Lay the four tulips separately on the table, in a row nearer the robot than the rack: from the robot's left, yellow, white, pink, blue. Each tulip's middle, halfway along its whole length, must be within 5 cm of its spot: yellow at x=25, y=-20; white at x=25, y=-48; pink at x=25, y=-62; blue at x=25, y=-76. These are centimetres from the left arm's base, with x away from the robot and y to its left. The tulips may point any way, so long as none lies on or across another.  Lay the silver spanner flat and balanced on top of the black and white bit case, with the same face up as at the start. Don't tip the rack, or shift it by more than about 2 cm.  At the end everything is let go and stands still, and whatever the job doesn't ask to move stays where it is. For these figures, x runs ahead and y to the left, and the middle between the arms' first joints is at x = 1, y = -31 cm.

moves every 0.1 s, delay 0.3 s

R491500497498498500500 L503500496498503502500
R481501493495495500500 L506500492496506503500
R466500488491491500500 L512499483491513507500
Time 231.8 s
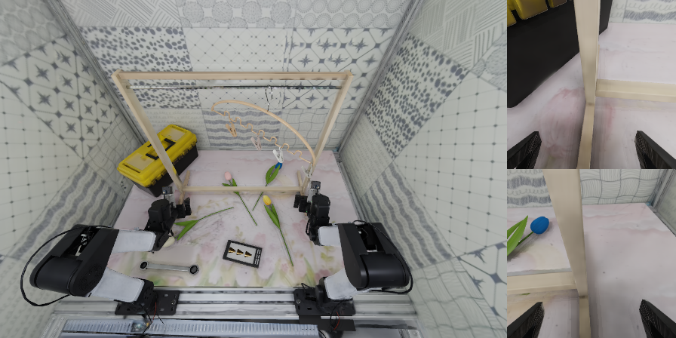C551 R565684362509543590600498491092 L416687356493550587600500507093

R452497484488488500500 L517498476488519510500
R446496482486487499500 L521500468484523514500
R447499480483487499500 L523507464481526516500
R449504476480488497460 L524511460479527518500
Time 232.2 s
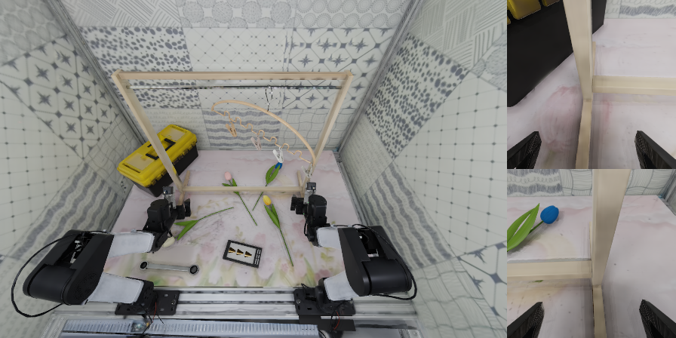C551 R555685358501550587600498501092 L418685353498553585600504500093

R450507473478489496460 L523510459479528519500
R449506471477488495476 L523506457480529520460
R450505469476488494495 L521504455481530521460
R451505466475488492500 L519504451480531521479
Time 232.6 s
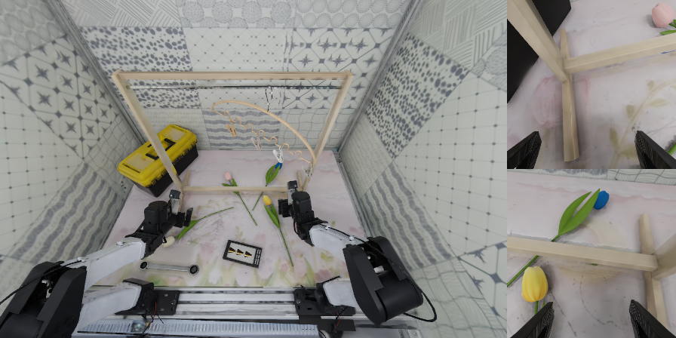C551 R532684352485565574598498522052 L427686341510568573594518470083

R450509461474488490500 L516504448479531522500
R456512459474489489500 L513504443477532523500
R462511459475490489500 L511504439476533524500
R476509467480493490500 L505503435475534525500
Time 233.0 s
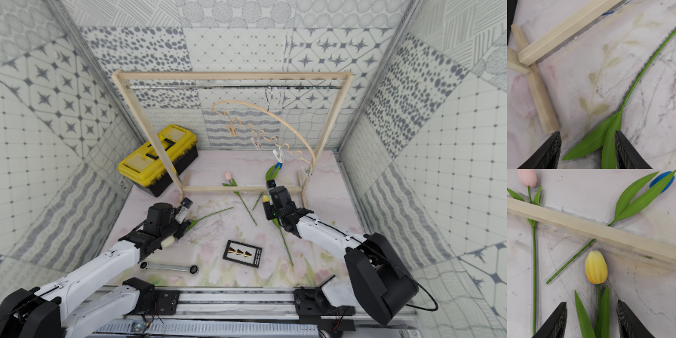C551 R514683345477577559593499537048 L433686329515579559578527444053

R485506473485496492500 L499503432474534527500
R496505481490499494500 L493501429472535529500
R501504488493500496500 L488500428471536531500
R502502493496501498500 L484499433473533532500
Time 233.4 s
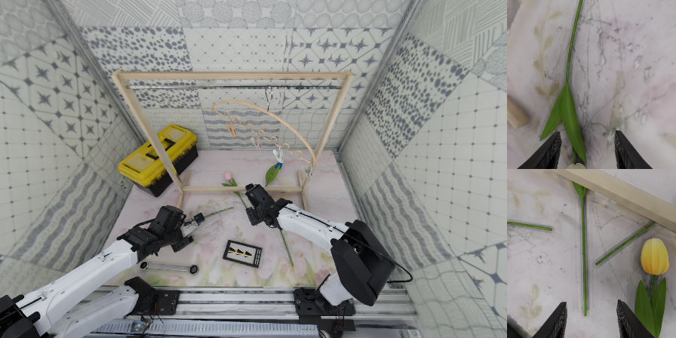C551 R502684336478589541588499548048 L440686311514593535547525415053

R501501496 L480498439476530531500
R499499498 L479496455483522525500
L479494468488515519500
R499499499 L482493482493508513500
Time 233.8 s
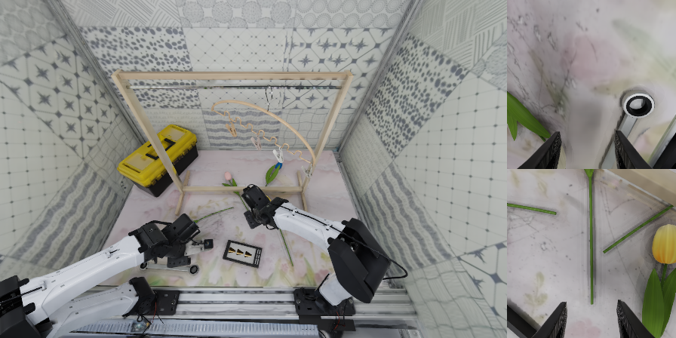C551 R502686333481591536588499548048 L441687292497600509506509401053

L486493490496504509500
L490493495498502506500
L491494496498502505500
L492494497498502504500
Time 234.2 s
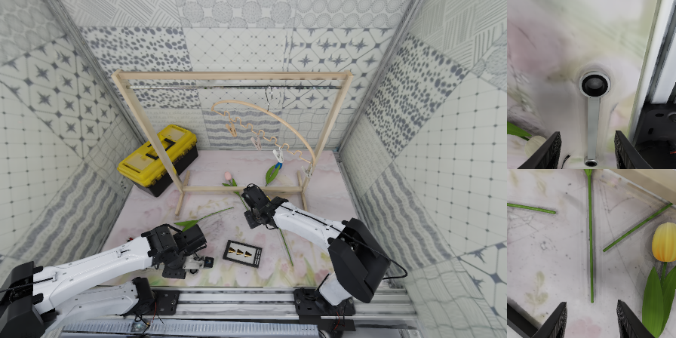C551 R503685333481592536588499547048 L438687284485599501494500400053

L493494497498502504500
L494495498499501504500
L495497498499501503500
L496499498
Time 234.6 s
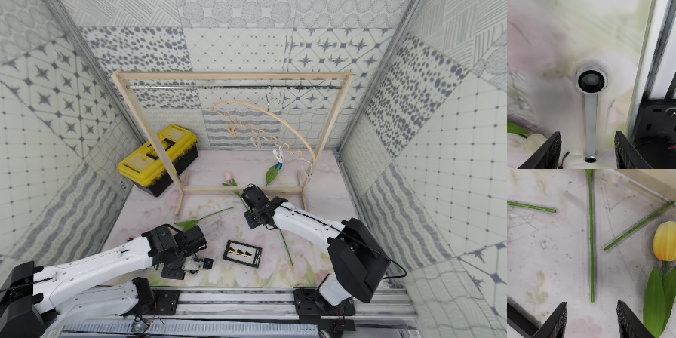C551 R502686333482592535588499547048 L437686284483599501493500400053

L498500499
hold
hold
hold
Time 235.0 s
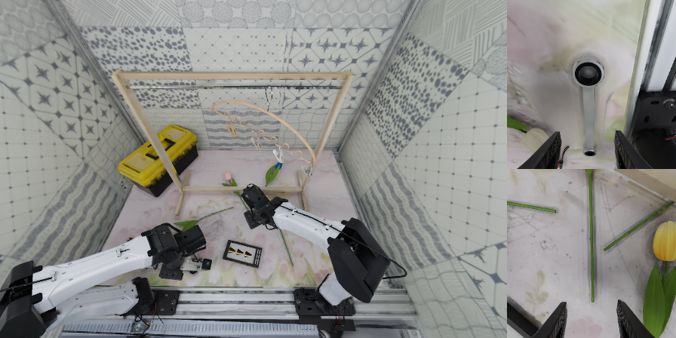C551 R502686333482592535588499547048 L435686284480598500492498400053

R500511500 L501511502
R501522499 L501523503500499500500
R501532499 L501532503
R502538497 L500536502
R501533499 L502530504502498498500
R499526502 L504526505503498497500
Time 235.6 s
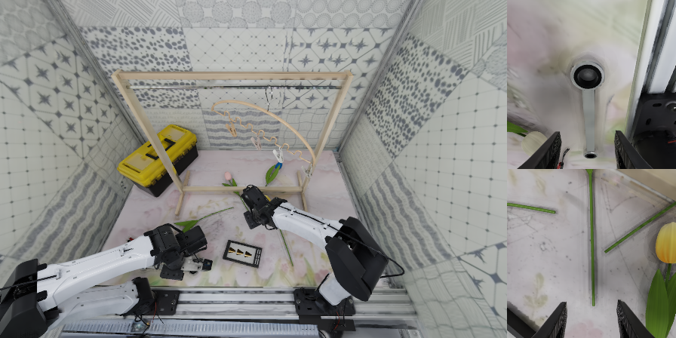C551 R502690333482592535588499547048 L435690283479598499491497400053

R498520503502500502500 L504522505503498497500
R499518502 L503521504502498497500
R500514501 L502515503502499498500
R502511499 L501511503
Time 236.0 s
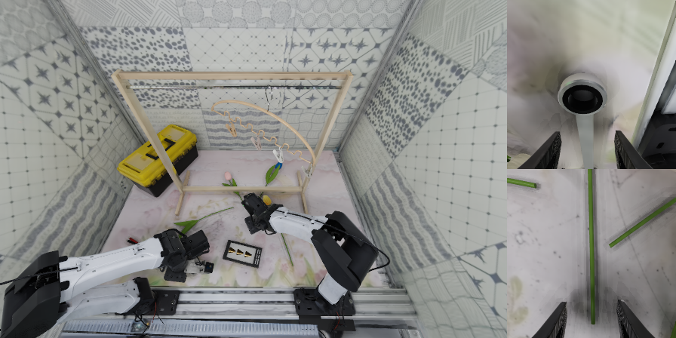C551 R502699333482592535588499547048 L435698284479598499491497400053

R505511497 L500508502
R506511495 L500508502
R507511494499500498460 L500508502501499498460
R507511494498500498460 L500508502501499498460
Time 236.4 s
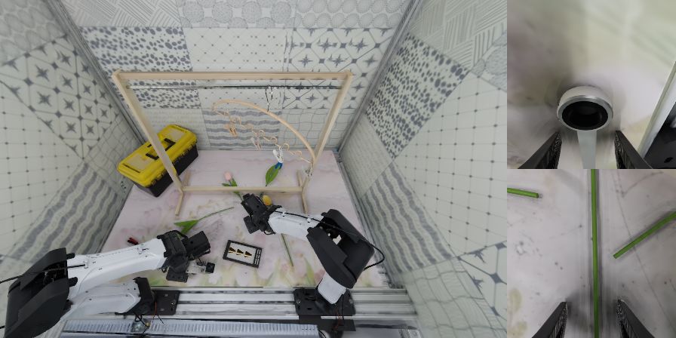C551 R501699334480591537588500547048 L436699284479598499491498400053

R507511493498500498472 L500508501501498499466
R508511492497500497492 L500507503502498498485
R508510492496500497500 L500506503502498498485
R508511492496500496500 L501506502502498498485
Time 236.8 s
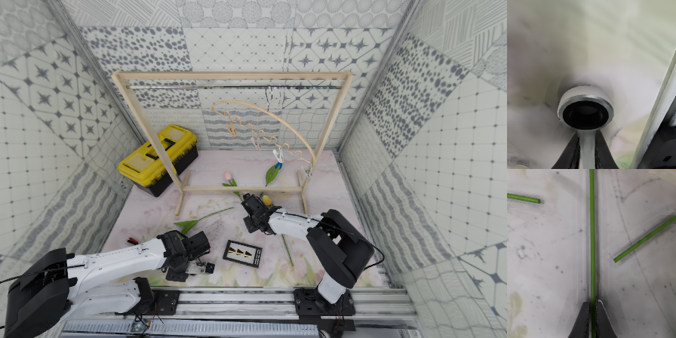C551 R500699335479590539588500547003 L435699283479598499491497400016

R508511492496500496500 L501506503502498498490
R509500492496500496497 L501497503502498498490
R509490492496500497497 L501487502502498498490
R508492492496500496497 L501475503502498498490
R508494492497500497497 L500464502
R498495504497505497497 L497465500
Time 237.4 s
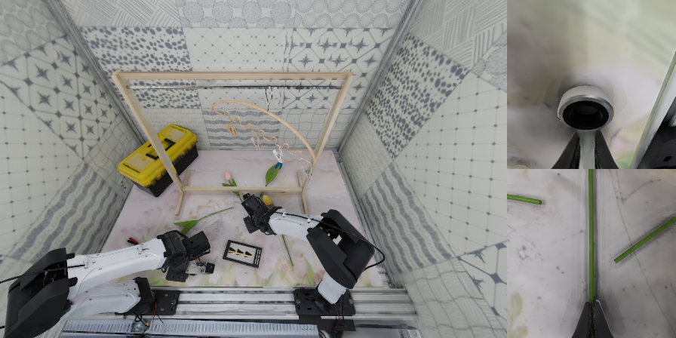C551 R500699334479590538588500547003 L436699284479598499491497400016

R489496514497511498497 L493471496499498502490
R479497526497518498497 L490483493498498504490
R476499532498522498497 L491491494498498503490
R476498533499524498497 L493496495499498502490
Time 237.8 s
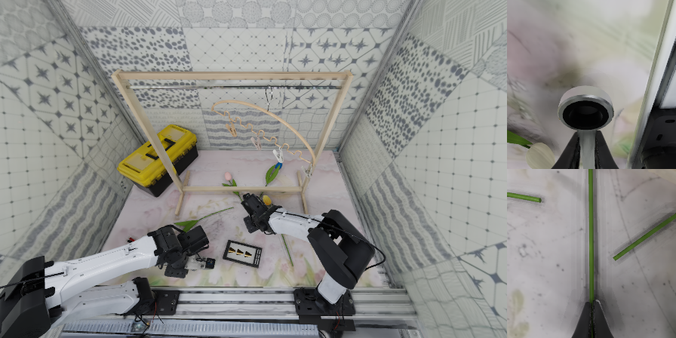C551 R499699336481591537589501545003 L438689286483599502491501400016

R478497533499525498497 L496497497
R480497532500525498497 L497497499
R481498531500524498497 L498497499
R484497527499523497497 L498497499
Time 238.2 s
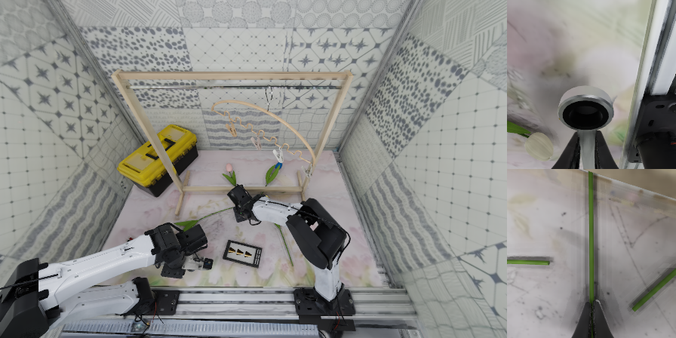C551 R487699349488591539597502524003 L436687285481598500491498400016

R485496526499522497497 L499498500
R491495520499519496497
R495494514499515496497
R503496506500511496497
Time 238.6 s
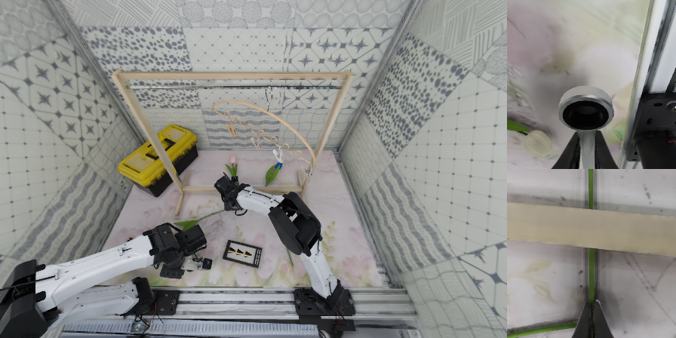C551 R479700358495591540600503506003 L436686284481598500492499400016

R506498501500507496497
R508499499500504496497
R506499499500503497497
R505499499500502497531
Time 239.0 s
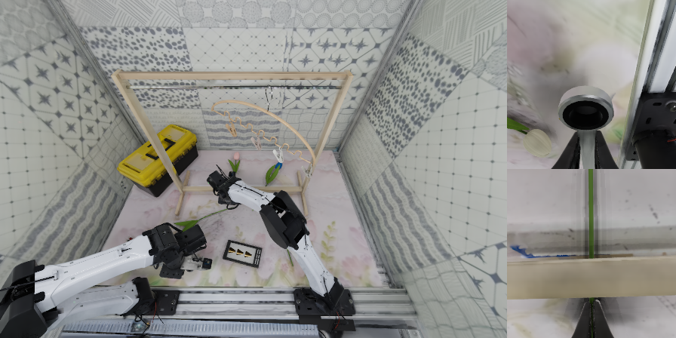C551 R477700362500592540600502495003 L436686284481598500493499400016

R505499499500502497531
R506499499500502496521
R506500500500502496500
R506500500500502496500
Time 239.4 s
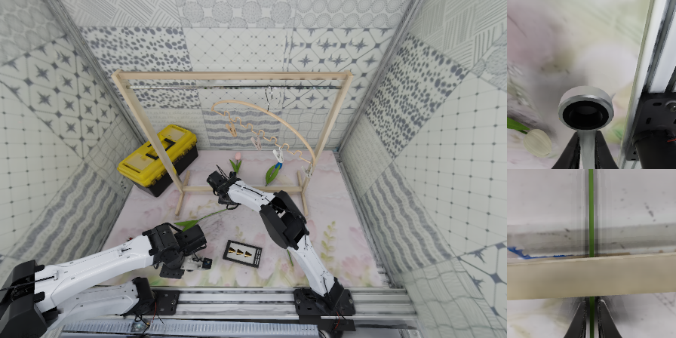C551 R476699362500592540600503494033 L436686284481598500493499400016

R505499500500501497500
R504499500
R502499500
hold
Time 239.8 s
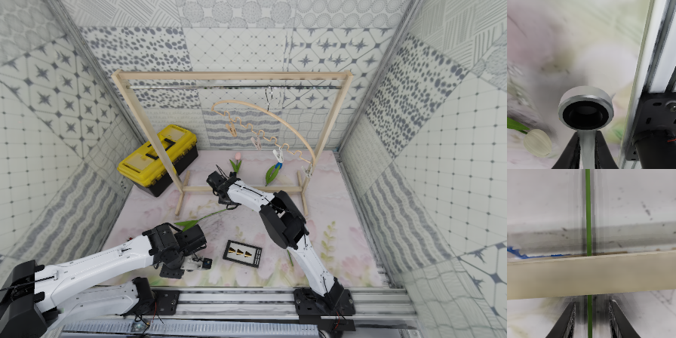C551 R478700362503592540600500493033 L436686284481598500493499400016

hold
hold
hold
hold
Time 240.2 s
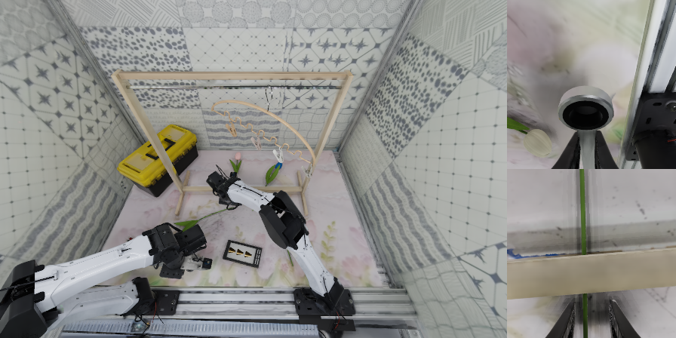C551 R478700361504592539600499493033 L436686284481598500493499400016

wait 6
R499485501
R500470501
R501462500
R504459498
R522462486500496502500 L512500502499501500490
R538460477501494504500 L524499504498502500490
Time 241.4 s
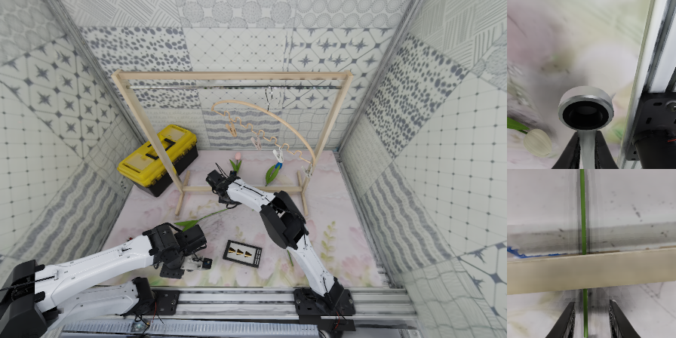C551 R478695362504592539600499493033 L436686284481598500493499400016

R554458469502490507515 L547498507497504500490
R557458471504488511515 L565497508497504499490
R558465474504487512507 L577498509497503498490
R557474474503485511500 L579499508497502498490
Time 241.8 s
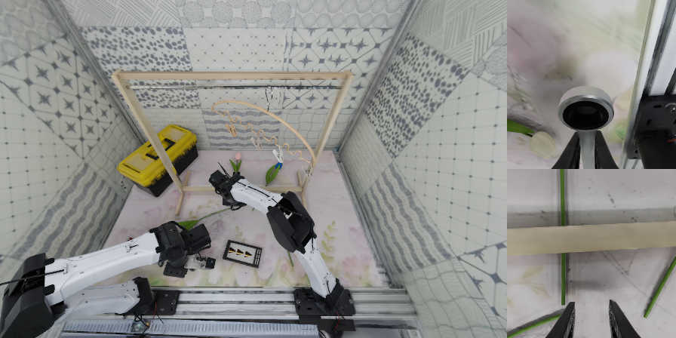C551 R489690352507594535600494498040 L441686286478597499489497401016

R555482473502483509500 L577500505498501498490
R557486471500482507500 L575501503498502498490
R558492472500482505500 L571501501498502499490
R560497472499482502500 L568501500498502500490
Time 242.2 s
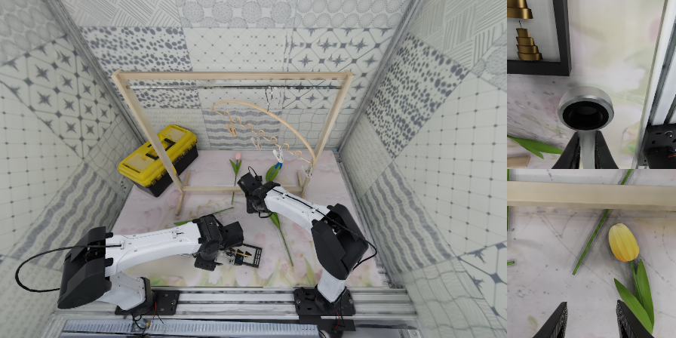C551 R513684341499594534600499506048 L469685291479598501481497402016

R557504474499484500500 L561503499499501502490
R554507476498485499500 L554504498499500502490
R540507482497487500500 L533511496499500504490
R529505488497489501500 L515516495498499505490
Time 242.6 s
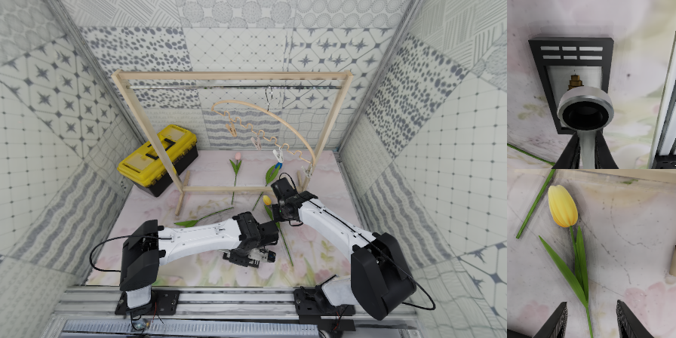C551 R536684332496595530599499516048 L496686295484599505476501403016

R511501493499491502500 L498518494497499506490
R501499494500492503500 L494517494498498505490
R495499494501494504500 L495516495498498503490
R495498495501496504500 L496518495
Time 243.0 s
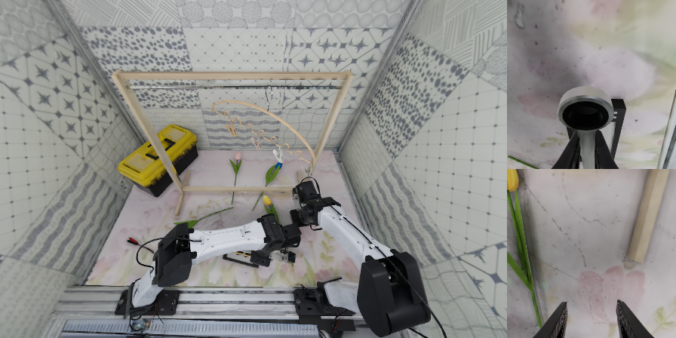C551 R551686329499597526598496521048 L507690295483598505475501403016

R495498495501497504500 L495517495
R496498496501498504500 L495515495
R496498497501498504500 L496511495
R497498499501499503500 L496509496
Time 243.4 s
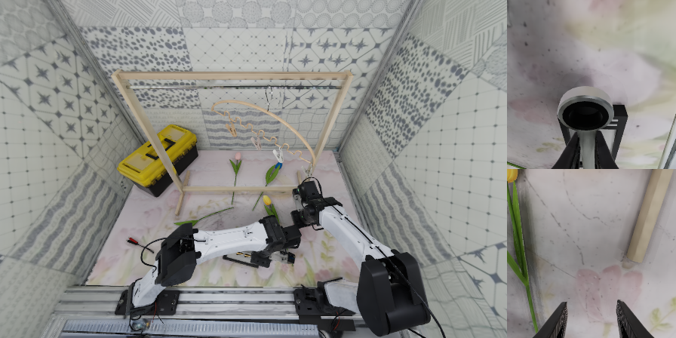C551 R550687328497597525597496525048 L507692295483598505476500403016

R498499500 L495509496
L495508495
L497506496499500501519
R501499501 L499502497499500500519
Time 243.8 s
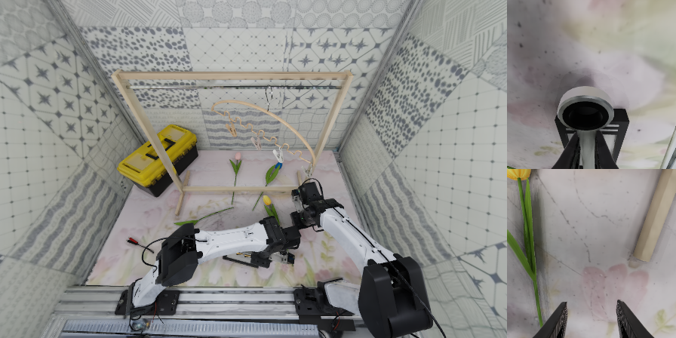C551 R549686327493596525596499527048 L507693294482598505476500403016

R501499502 L501500498499500500516
L500500497
L500500497
L500500497
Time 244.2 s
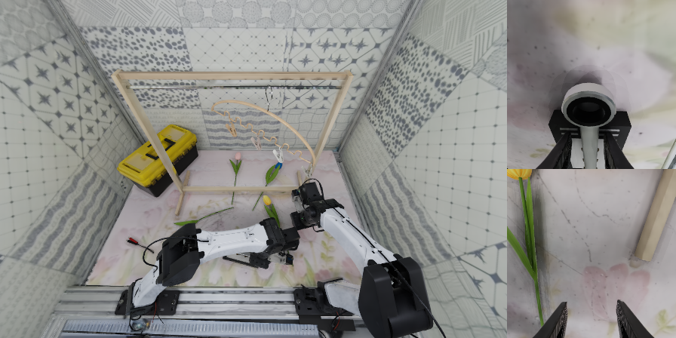C551 R549686327493596525596500527048 L506695294480598505477500403033

L500500497
L500500497
L500500497
L500500497
hold
L501500502
L501500503
L501500504
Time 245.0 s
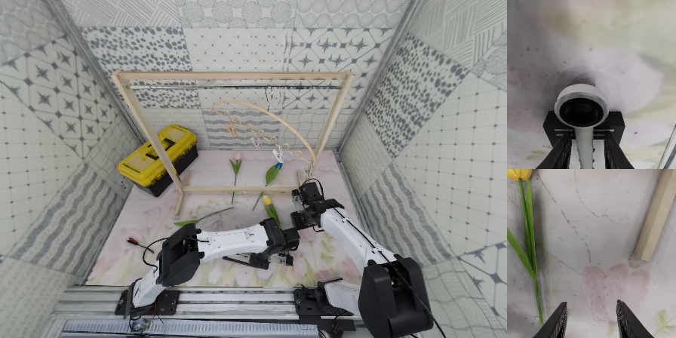C551 R549686327493596526596500527048 L506695293480598502477498403033

L501500504
L501500503
L501500503
L501500503
L501500502
L501484502
L501468502
L497459504502498498500
L491458505502497498500
L475468521504486494500
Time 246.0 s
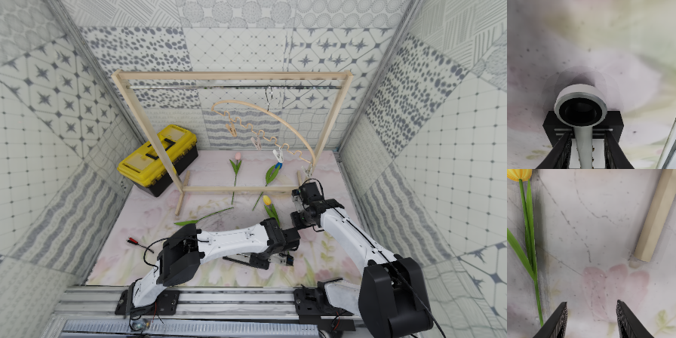C551 R549686327493596526596500527048 L507692293481598503477498403033

L467469538507476486500
L462472561510465479500
L468475578513458474500
L481480585514457472515
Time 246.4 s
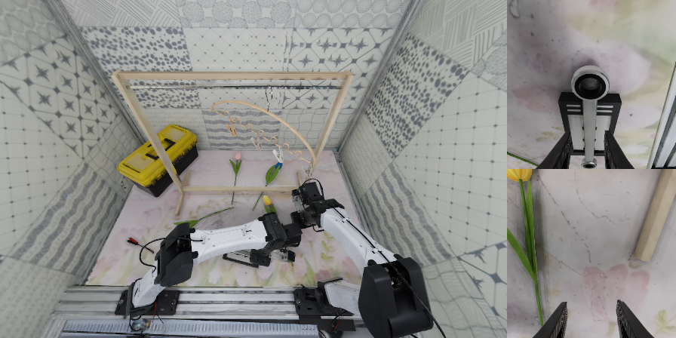C551 R549686327493596526596500527048 L502686297483598503485500401033

L488484586514458473515
R489504495498500499500 L492485585513459474508
R477507490495500499500 L493484585513460475500
R464512484492500499500 L494486586513460477500
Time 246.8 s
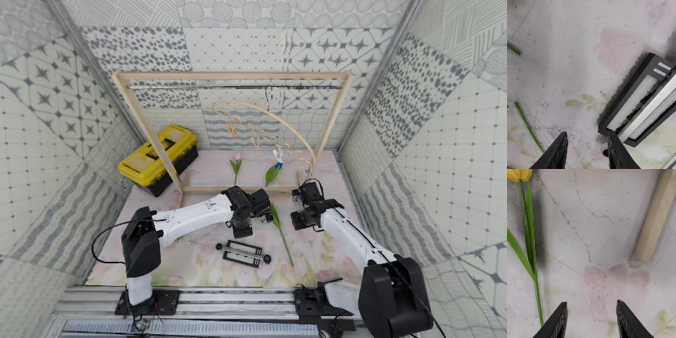C551 R549686327493596526596500527048 L490681323500600510531509405048

R457515480490501498500 L496488588514459477500
R463515480490503497500 L499495591514459479500
R471515481491505496500 L496501590514458481500
R487519487494506496500 L495505590514458483500
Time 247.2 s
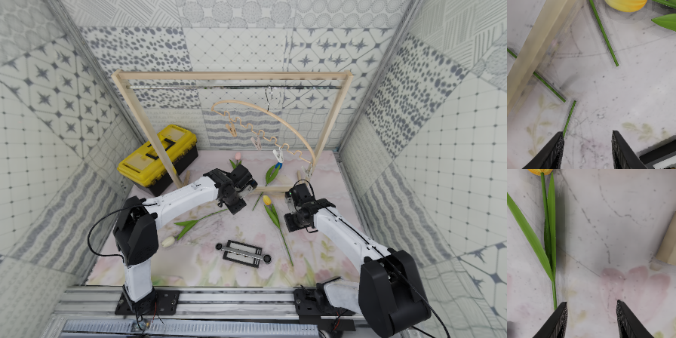C551 R538689324492598521595501531048 L485679350510597524569510428048

R497524491496505496500 L493506589515457485500
R503525495498504497500 L493504578514462488500
R504527494498503498500 L492503565513468490500
R503525494 L493499544511477493500
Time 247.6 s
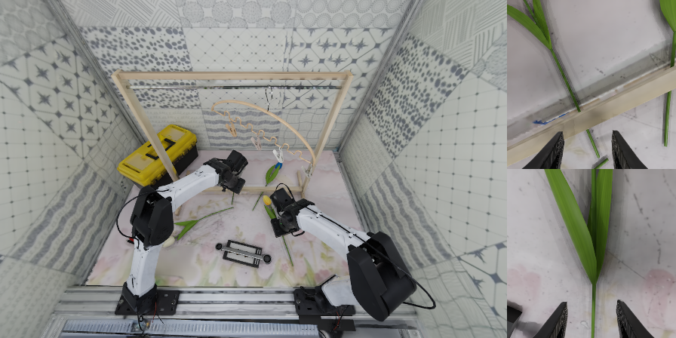C551 R530693321494599514596501529048 L482684376510592537593504463048

R502523495 L494496532509483495500
R502517496 L496492521508489496500
R503511495 L497490516507493497500
R503510495 L496491512505495498500
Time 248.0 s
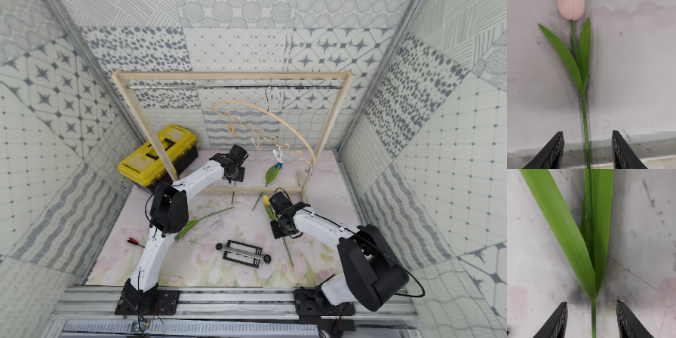C551 R530700321495599514596501527048 L481688391505589546599500489048

R503510495 L497491511505496498500
R503510494 L497491511505497499500
R503510494 L496493510505497499500
R503510494499500498460 L497493510505498499500
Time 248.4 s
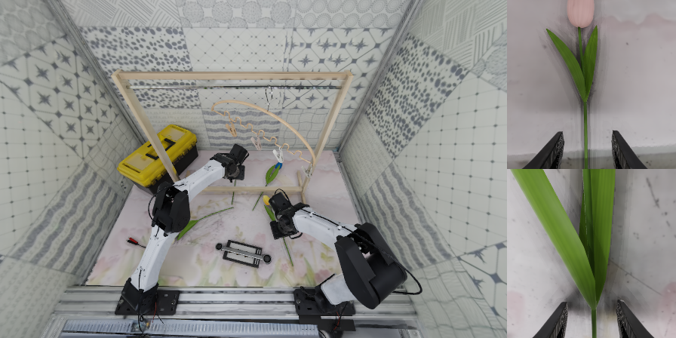C551 R530700321495599514596501526048 L481688392504588547600499492048

R503510494499500498460 L498494508504499499500
R503510493498500498473 L499496504
R501509490496499499494 L501497501
R501509489496499499500 L501498499
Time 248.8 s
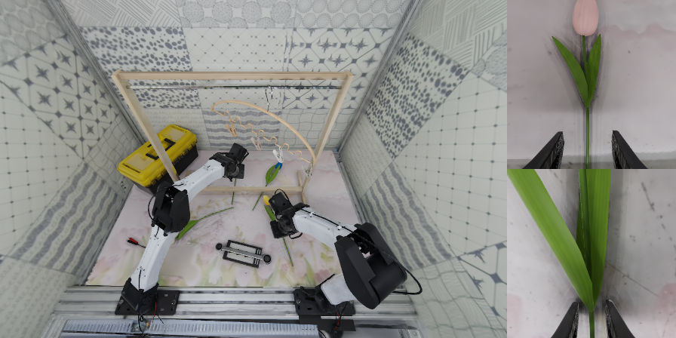C551 R531700322497599516597499526006 L480687395504587550600499494048

R502509489496499499500 L501499498
R502509489496499499500 L501499498
R499499487496499499498 L500499498
R496489484496499499498 L501499498
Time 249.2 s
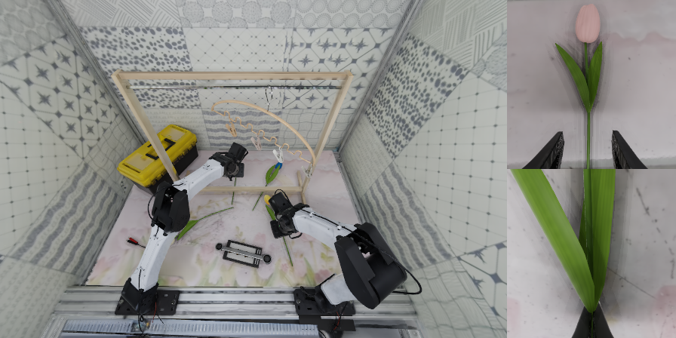C551 R531700323497599517597499526003 L480686395504586551600499494048

R492476480496499499498 L500500498
R490464479496500500498 L500499498
R492461484 L500499498
R494464488 L501497499
R499477489 L501497499
R502486490498501498498 L501497500
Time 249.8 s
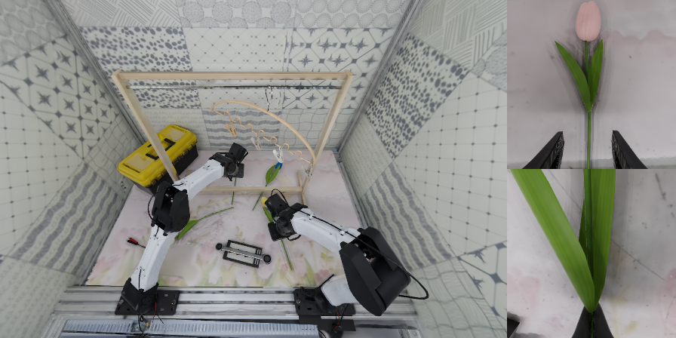C551 R527693318496599515596500528003 L480687395504586550600499494048

R503490493 L501497500
R502490496 L501497500
R501490498 L500497500
R500490499 L500497500
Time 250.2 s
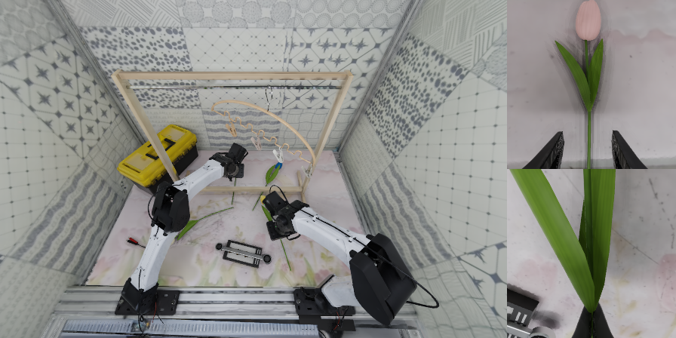C551 R527690316497599512596500527003 L480687395504586550600499494048

R500491500 L500497500
R500494500 L501497500
R501498500 L501497500
L500497500
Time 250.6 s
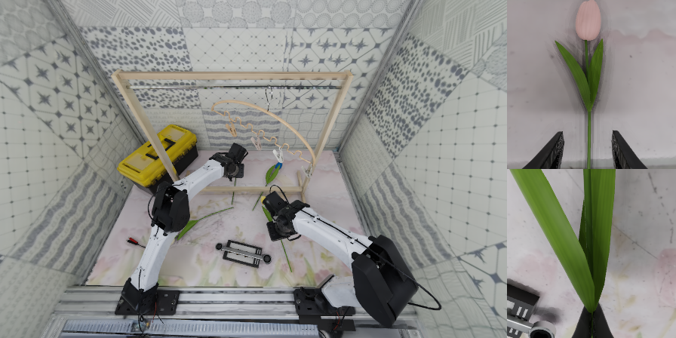C551 R527688316496599513596500527003 L480687395504586550600499494048

L500497500
L500497500
hold
hold
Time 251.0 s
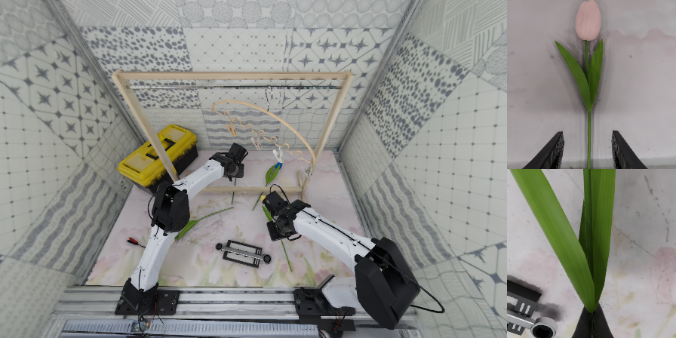C551 R527688315497599513596500527003 L480687395504586550600499494048

hold
hold
L499514500
L498527500499499500500
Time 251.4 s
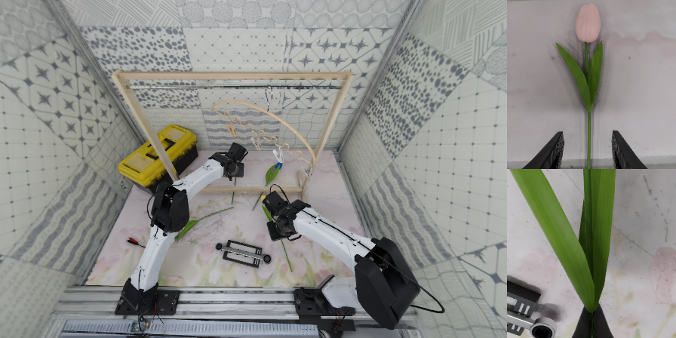C551 R527688315497599513596499527003 L480686395504586551600499494048

L499536500
L501538502
L502535505
L502536506
L502531505
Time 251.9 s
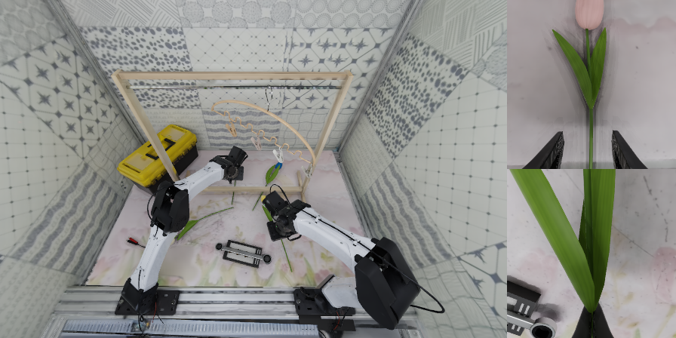C551 R527688315497599513596499527003 L479693394503587549600500494048

L501529503
L500528501
L499529500497499501500
L498529499497499501500
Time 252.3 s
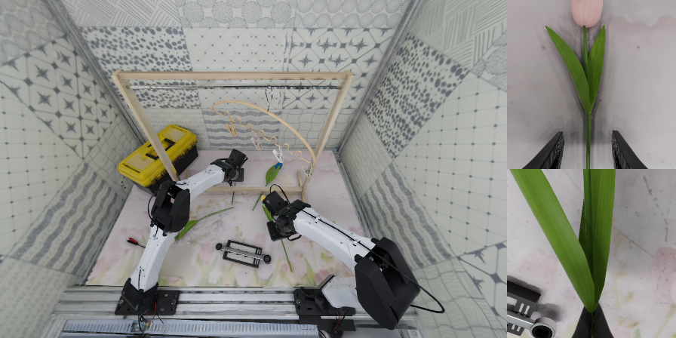C551 R527688315497599513596499526003 L480694395505585553600498494048

L498530498497499502500
L498527498497499502460
L498518498497499501460
L497513498497500501472
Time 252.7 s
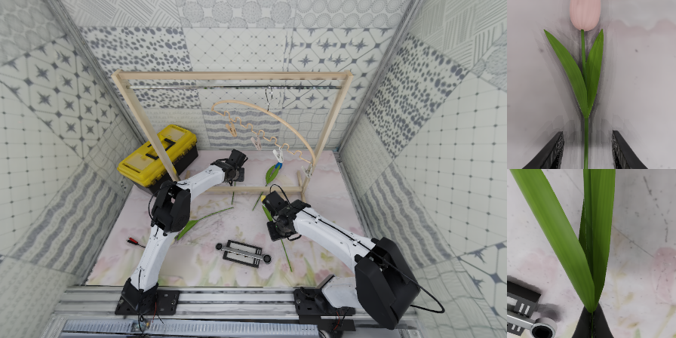C551 R527688315497599513596499526003 L480697395505585552600498494048

L499512496496500500493
L499512495496500500500
L499512496497500501500
L498511496497500501500
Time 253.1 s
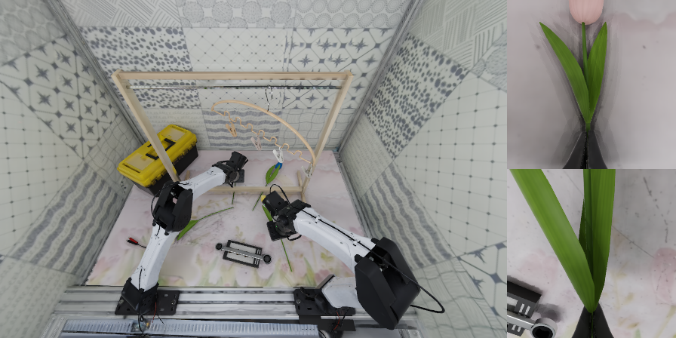C551 R527688316497599513596500526003 L480698396504585553600499495003

L498511496497500501498
L498512495496500501498
L498511495496500501498
L498511495496500501498
L497498494496500501498
L497484494496500501498
R493500501499494500498 L492483498497507502498
R485499503499487500498 L488483503498514501498
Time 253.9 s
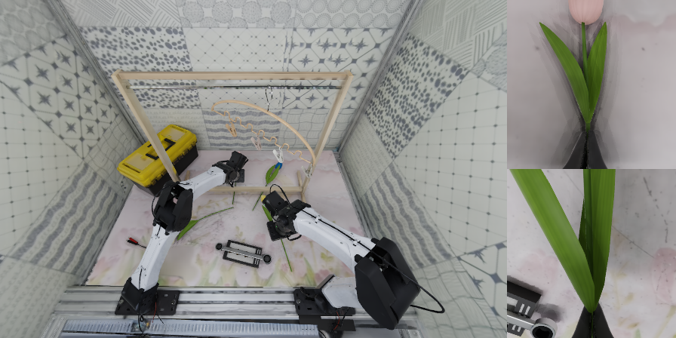C551 R527688316497599513596500526003 L480698397504585553600498495003

R469499505498474500498 L484483507499522501498
R457499506497463501498 L481483509499527501498
R449500506497454501498 L479483509500530502498
R447501504497450501498 L480483508501531502498
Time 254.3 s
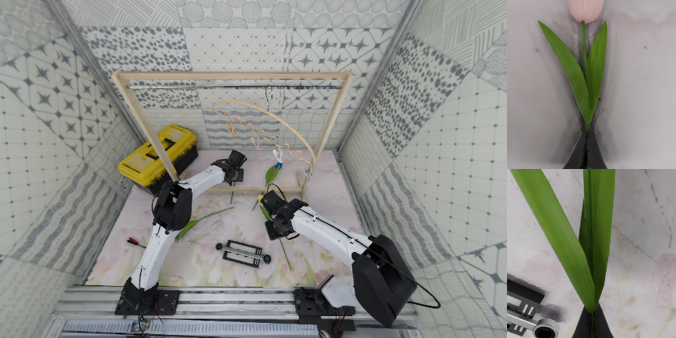C551 R523687317496599513594499535003 L478698398508586551599498487003

R447502502497448500498 L481483507502532502498
R448503501497448500498 L482484506503532503498
R449504499497447500498 L482486506503533503498
R451506498497447499498 L483488507503533503498
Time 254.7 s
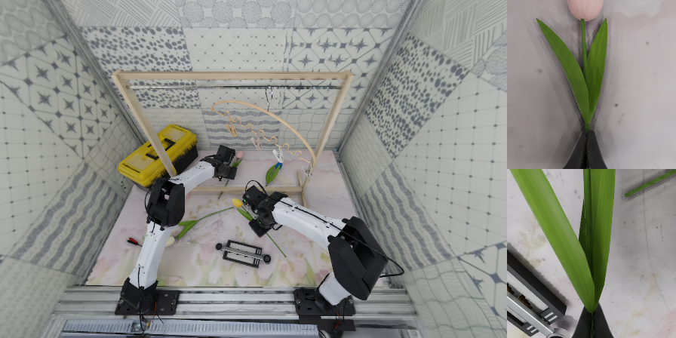C551 R504687321490599510568499573003 L472698401523587544592496461003

R452507496498446499498 L485490506503533502498
R453508495498446499498 L485492504503532502498
R458510494498448499498 L489492500503527502498
R461511494498451498498 L491492498502522502498
